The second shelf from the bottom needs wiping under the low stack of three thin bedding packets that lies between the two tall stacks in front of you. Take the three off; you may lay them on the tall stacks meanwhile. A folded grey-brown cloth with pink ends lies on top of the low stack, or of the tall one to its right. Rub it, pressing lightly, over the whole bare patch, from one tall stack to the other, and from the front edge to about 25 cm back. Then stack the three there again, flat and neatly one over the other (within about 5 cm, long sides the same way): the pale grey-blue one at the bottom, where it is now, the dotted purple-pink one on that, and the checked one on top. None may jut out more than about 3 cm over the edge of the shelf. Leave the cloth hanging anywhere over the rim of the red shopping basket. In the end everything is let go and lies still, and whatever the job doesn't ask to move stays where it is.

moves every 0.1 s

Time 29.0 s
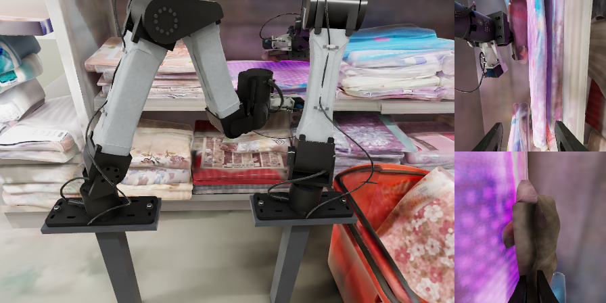C533 R557557496495543590499410543012 L522572437516501599500600499055

R524449449511504500490
R525457443510502501490
R523469438509499501490
R523479433508496501490
R521482430508494500490
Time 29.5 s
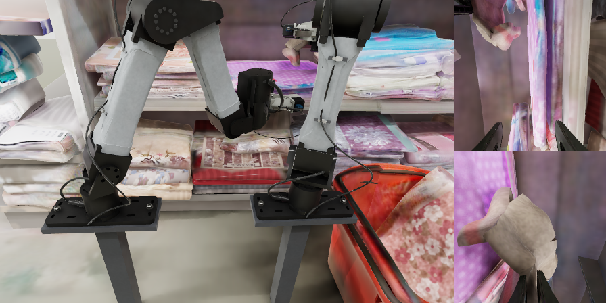C533 R567543469497533594503406533012 L522572437516501599500600499055

R525482431509494499490 L517501511498499500492
R530481433509495498490 L534503522497498500492
R536481442509495497490 L548501532497497498495
R540483449508494497490 L549508535496497498500
R549487462506494498490 L540512533496497499500
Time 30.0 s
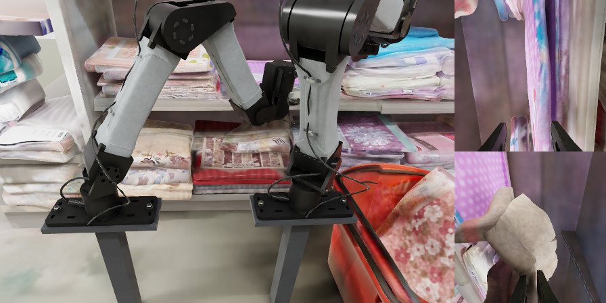C533 R584535443497520598504402520012 L537572447515506599499600494047

R554489471505493499490 L533510532497498499500
R569485482506495499490 L522509529
R580484487506497498490 L512509530
R577482492507495498490 L506511532
R573478493508493497490 L506512532
